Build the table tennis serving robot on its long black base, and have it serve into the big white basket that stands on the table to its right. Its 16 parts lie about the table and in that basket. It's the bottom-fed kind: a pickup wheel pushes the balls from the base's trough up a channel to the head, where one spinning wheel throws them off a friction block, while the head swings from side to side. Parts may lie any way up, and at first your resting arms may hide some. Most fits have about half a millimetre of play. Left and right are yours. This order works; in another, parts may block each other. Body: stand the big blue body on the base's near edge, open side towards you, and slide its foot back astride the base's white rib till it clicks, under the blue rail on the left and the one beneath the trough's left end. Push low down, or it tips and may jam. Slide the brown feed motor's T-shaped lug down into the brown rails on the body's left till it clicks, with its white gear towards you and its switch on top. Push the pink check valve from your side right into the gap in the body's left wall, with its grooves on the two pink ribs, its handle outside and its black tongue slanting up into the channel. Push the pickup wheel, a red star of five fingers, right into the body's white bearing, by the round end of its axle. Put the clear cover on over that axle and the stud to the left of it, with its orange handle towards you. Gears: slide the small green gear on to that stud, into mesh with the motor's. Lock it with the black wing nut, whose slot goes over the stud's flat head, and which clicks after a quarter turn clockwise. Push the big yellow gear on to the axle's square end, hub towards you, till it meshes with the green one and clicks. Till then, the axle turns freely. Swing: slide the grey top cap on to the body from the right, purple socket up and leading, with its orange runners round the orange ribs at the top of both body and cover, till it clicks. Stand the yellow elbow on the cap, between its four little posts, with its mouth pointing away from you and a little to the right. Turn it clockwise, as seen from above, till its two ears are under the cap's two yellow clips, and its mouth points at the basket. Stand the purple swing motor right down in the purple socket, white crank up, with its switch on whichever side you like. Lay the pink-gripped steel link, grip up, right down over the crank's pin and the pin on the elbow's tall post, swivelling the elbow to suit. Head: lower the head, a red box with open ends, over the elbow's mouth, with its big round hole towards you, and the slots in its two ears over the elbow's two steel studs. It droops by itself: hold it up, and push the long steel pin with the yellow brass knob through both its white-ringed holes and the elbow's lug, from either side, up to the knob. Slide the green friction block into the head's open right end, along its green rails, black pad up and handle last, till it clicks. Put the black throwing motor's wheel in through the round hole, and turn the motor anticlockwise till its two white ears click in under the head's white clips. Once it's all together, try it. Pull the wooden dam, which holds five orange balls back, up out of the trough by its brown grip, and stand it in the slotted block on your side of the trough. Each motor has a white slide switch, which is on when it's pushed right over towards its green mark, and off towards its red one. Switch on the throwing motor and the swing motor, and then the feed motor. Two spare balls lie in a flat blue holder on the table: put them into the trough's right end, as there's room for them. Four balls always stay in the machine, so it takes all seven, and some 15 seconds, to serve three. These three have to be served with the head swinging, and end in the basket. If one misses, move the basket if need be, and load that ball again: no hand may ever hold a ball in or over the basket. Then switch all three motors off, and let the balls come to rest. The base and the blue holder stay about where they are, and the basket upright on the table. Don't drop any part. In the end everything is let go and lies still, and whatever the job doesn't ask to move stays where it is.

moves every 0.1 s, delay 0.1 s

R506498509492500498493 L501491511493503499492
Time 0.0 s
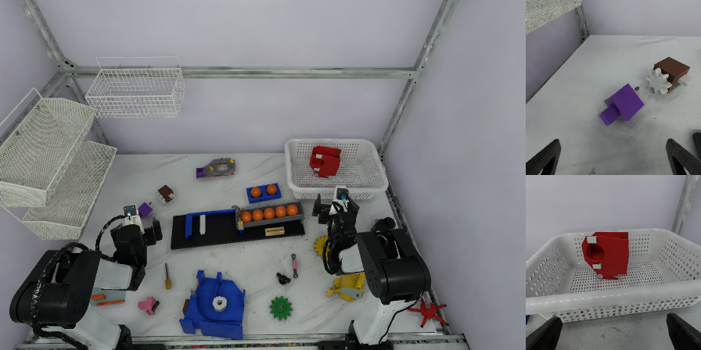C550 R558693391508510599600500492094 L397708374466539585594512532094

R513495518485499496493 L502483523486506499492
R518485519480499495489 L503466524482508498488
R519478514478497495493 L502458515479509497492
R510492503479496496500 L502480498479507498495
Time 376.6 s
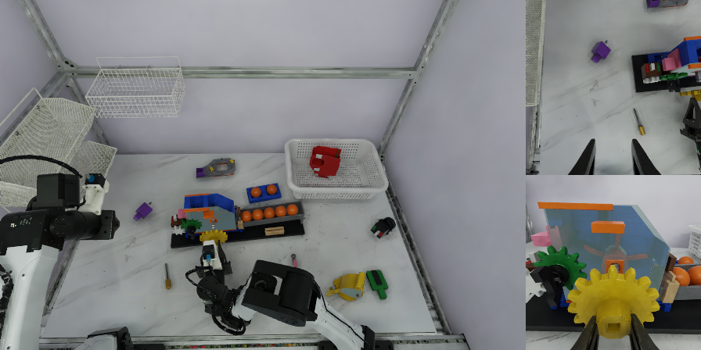C550 R461703353484500599599495516028 L405661342498586550600501503031

R500489501502501505490
R501491501501501504490
R501492501501501503490
R501492501501501503490
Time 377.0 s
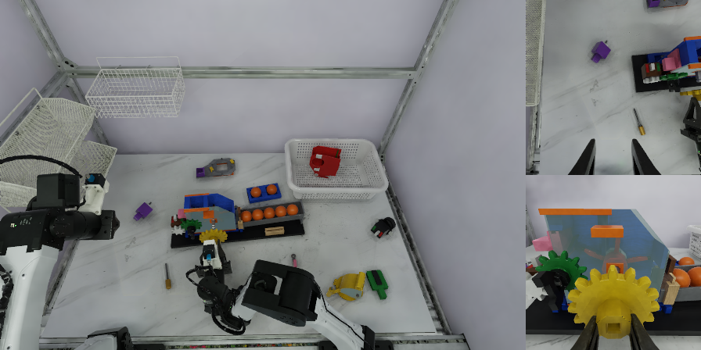C550 R461702353484499599599497516028 L405661342498586550600501503031

R501492501
R501492501
R501492501
R501492501
R501492501
R500493500
R500493500
R500494500
R500495500
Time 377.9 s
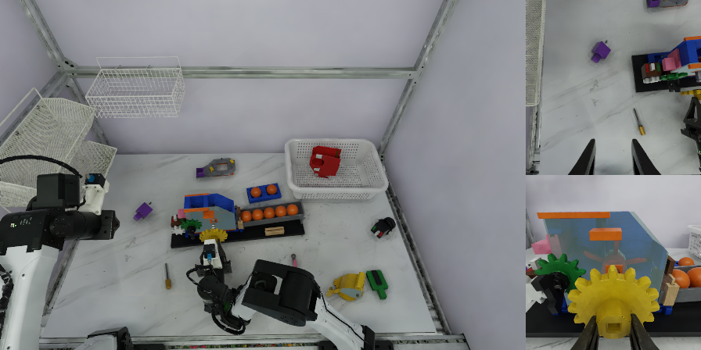C550 R461701354484498599599498515028 L405661342498586550600501503031

R500495499
R500495500
R500496500
R500496500
R500496500
R500496500
R500496500
R500496500
R500497500
hold
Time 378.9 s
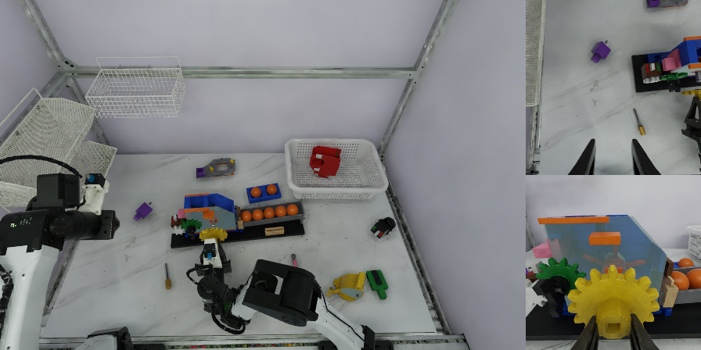C550 R461700354485498599599499515028 L405661342498586550600501503031

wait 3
R500501502
R500501505
R500501506501500499490
R499502508
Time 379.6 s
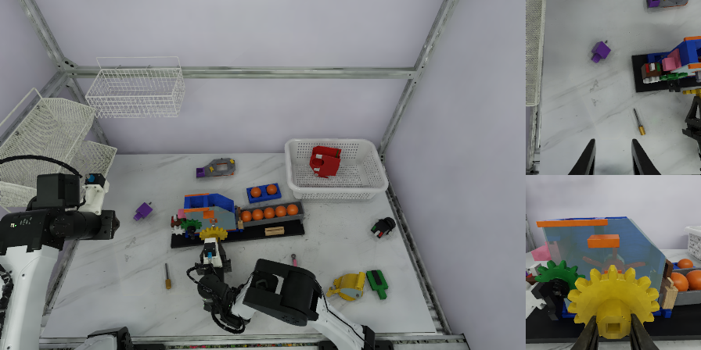C550 R461700355486497599599500514028 L405661342498586550600501503031

R498503508
R497505506
R497508503500498497490
R497510501500498496490
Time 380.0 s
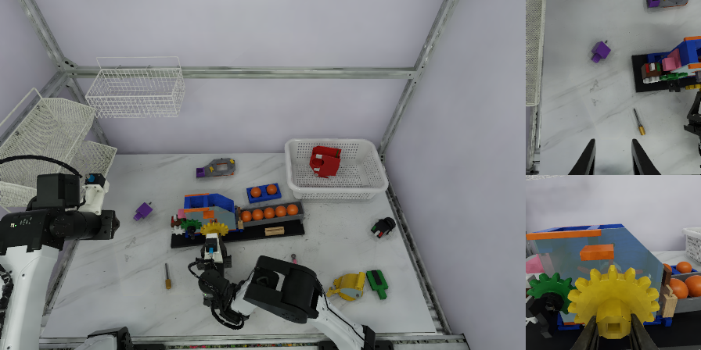C550 R462698357488496599599503512028 L405661342498586550600501503031

R497510500500497496490
R497511500500497496490
R497512500500498496490
R497512499500498495490
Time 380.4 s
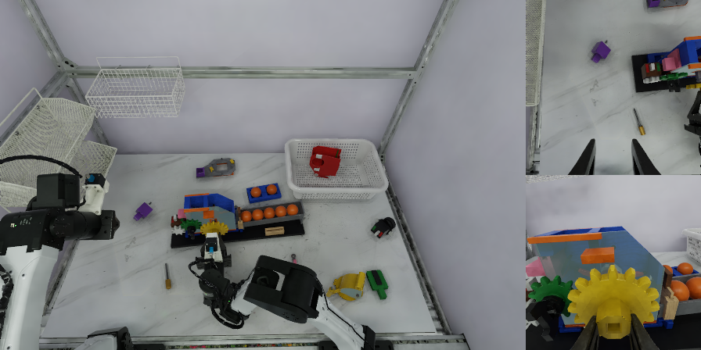C550 R462697357487495599599503513028 L405661342498586550600501503031

R497513499499498495490
R497514499499498495490
R497514499499498495490
R498514499499498495490
R497514499499498495490
R497514499499498495490
R498514499499498495490
R498514499499498495490
R498514499499498495490
R497514499499498495490
R497514499499498495490
R498514499499498495490
R498514499499498495490
R498514499499498495490
R498514500499498495490
R498514499499498495490
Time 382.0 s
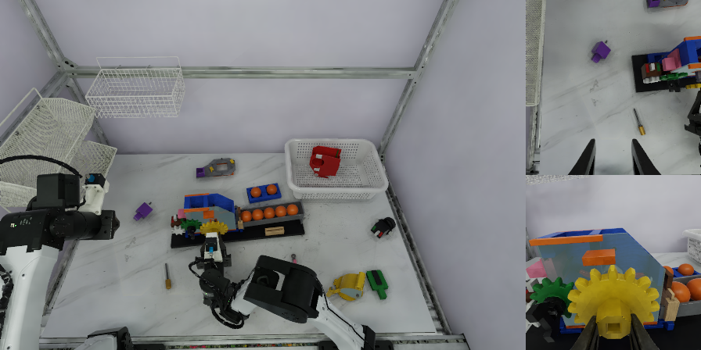C550 R461697357486495599599503514028 L405661342498586550600501503031

R499513500499499496490
R499511500499499496490
R500511500499499496490
R499511500499499496490
R500511500499499496490
R500511500499500496490
R500511500499500496490
R500511500499500496490
R500511500499500496490
R500511500499500496490
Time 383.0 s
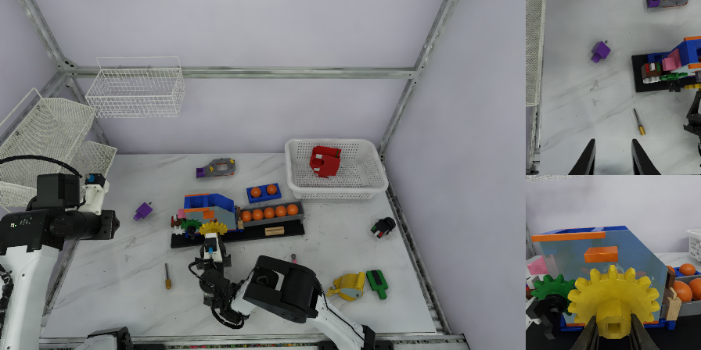C550 R461698357486495599599502514028 L405661342498586550600501503031

R500510500499500497490
R500506500
R500502500
hold
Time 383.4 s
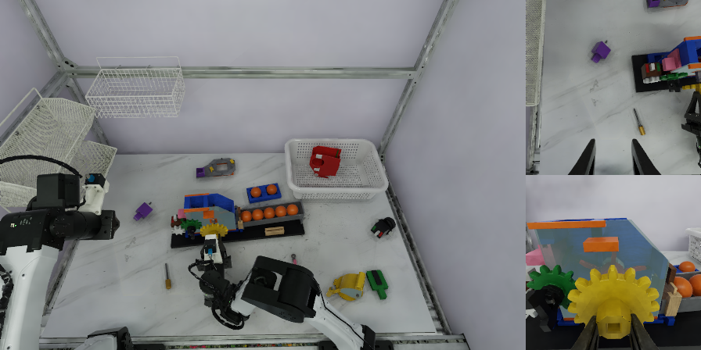C550 R461700357486496599599500514028 L405661342498586550600501503031

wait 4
R499501500
R499502500
hold
hold
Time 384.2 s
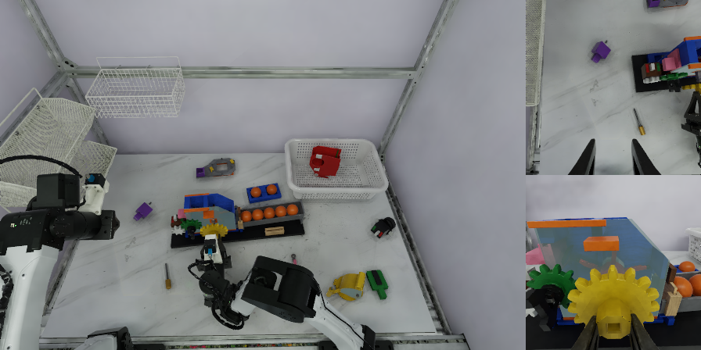C550 R461700357486496599599499514028 L405661342498586550600501503031

hold
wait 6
R500500501500499500490
R500500502
R500500503
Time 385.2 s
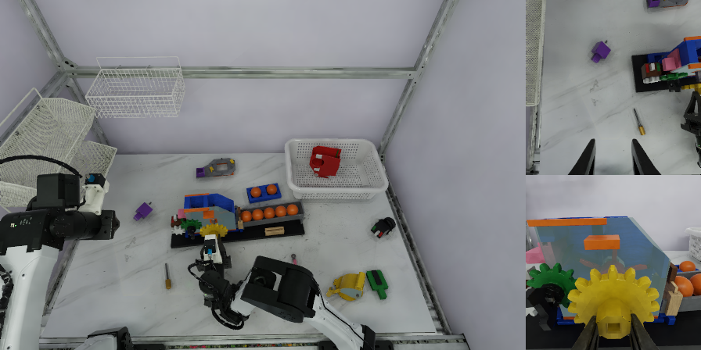C550 R461700357485496599599499515028 L405661342498586550600501503031

R500500504
R500500504500499499490
R499500504
R499500504
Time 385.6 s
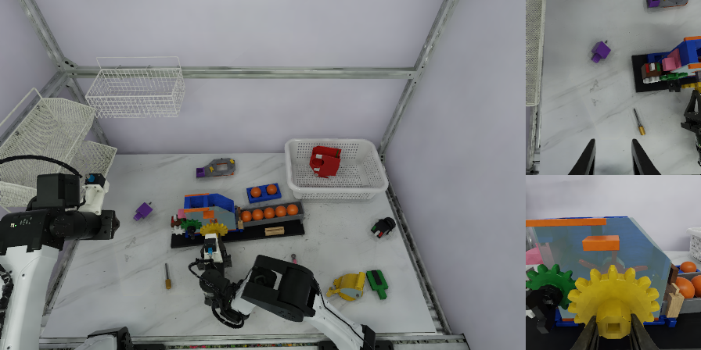C550 R461701358485497599599499515028 L405661342498586550600501503031

R499499504
R499500504
R499500504
R499500503
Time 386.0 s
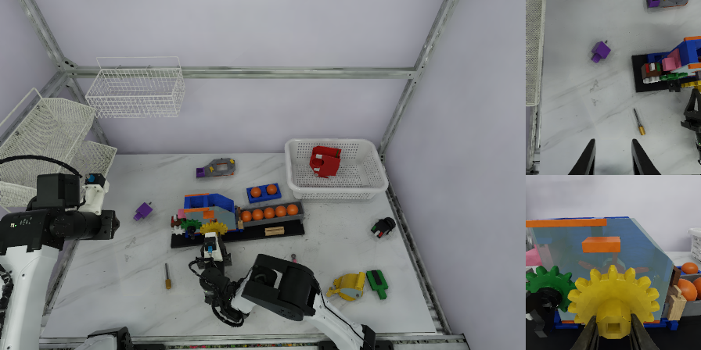C550 R461700359485497599599499515028 L405661342498586550600501503031

R499500502
hold
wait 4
R500499502
R500499503
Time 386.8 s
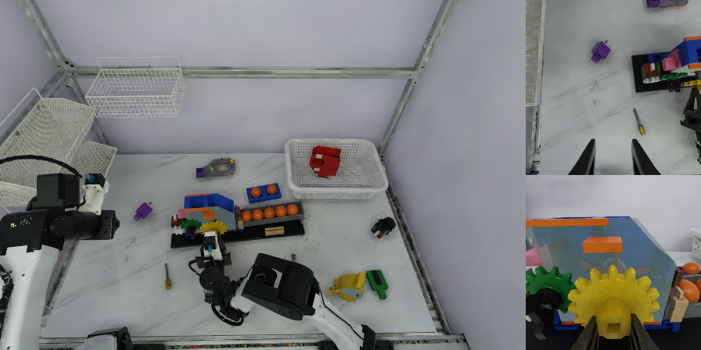C550 R460701360484497599599499516028 L405661342498586550600501503031

R500500504501499499490
R500499504
R500500503
R500499503
